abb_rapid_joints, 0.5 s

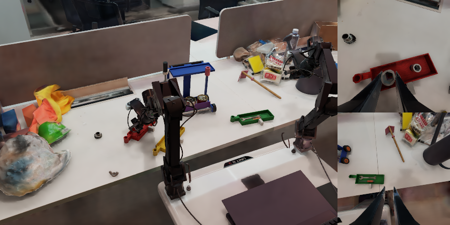R joints -32 52 64 -68 -16 -21, 214 -380 226, 56 -6 -82, -11 -99 0, 17. L joints -6 91 45 -6 -18 -24, 383 315 51, 59 24 -77, 40 -92 2, 27. Camera -663 619 930, 73 -32 -60, -40 -92 0
T_ROB_R: MoveAbsJ [-31.8,52.0,63.8,-68.0,-15.8,-21.1], vmax, fine, tool0;
T_ROB_R: g_MoveTo 17.0;
T_ROB_L: MoveAbsJ [-6.4,90.5,44.9,-6.1,-18.2,-23.9], vmax, fine, tool0;
T_ROB_L: g_MoveTo 26.9;

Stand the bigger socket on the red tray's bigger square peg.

T_ROB_R: g_MoveTo 16.3;
T_ROB_L: MoveAbsJ [-6.6,90.8,44.3,-5.4,-19.4,-24.5], vmax, fine, tool0;
T_ROB_L: g_MoveTo 11.3;
